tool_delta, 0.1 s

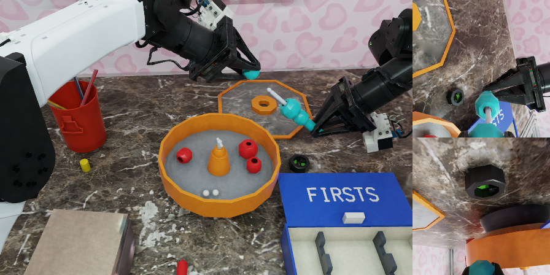R 210 446 483, -68 74 0, -13 -11 -99, 16. L 71 344 521, 81 56 18, 59 -77 -24, 26. Camera 543, 0 70 71, 100 0 0

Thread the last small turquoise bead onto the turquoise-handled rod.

R500500500500500500485 L494504508500500500490
